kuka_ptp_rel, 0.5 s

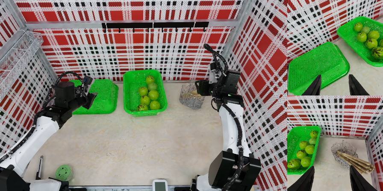R joints -15 83 80 -29 -23 -7, 434 -358 319, 86 17 -48, 13 -98 -11, 60. L joints -14 76 65 -16 3 18, 410 192 287, 85 -27 -46, -41 -88 -25, 45. Camera -125 -70 903, 64 0 -77, -1 -100 -1

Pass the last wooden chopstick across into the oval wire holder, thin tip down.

R: PTP_REL {A1 4.11, A2 -11.63, A3 -7.19, A4 -2.20, A5 8.35, A6 1.39}
R: GRIP(60.4)
L: GRIP(44.8)
